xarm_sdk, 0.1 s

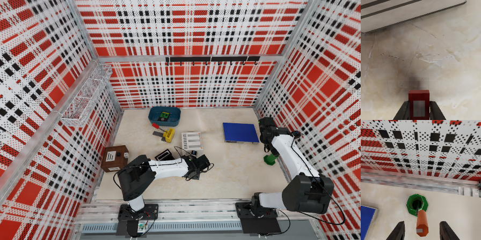R 252 -446 200, 13 -72 -68, -99 -16 -1, 38. L 189 25 41, 32 -6 -94, -23 -97 -1, 21. Camera -138 87 896, 65 -1 -76, -1 -100 0
right.set_servo_cartesian([252.2, -446.3, 200.5, -178.9, -47.2, -81.4])
right.set_gripper_position(358)
left.set_servo_cartesian([188.9, 25.0, 40.7, -179.2, -19.2, -13.7])
left.set_gripper_position(196)

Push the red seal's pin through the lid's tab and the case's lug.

right.set_servo_cartesian([252.1, -446.4, 200.4, -178.9, -47.2, -81.4])
right.set_gripper_position(363)
left.set_servo_cartesian([190.2, 20.7, 51.3, -180.2, -20.3, -13.4])
left.set_gripper_position(0)
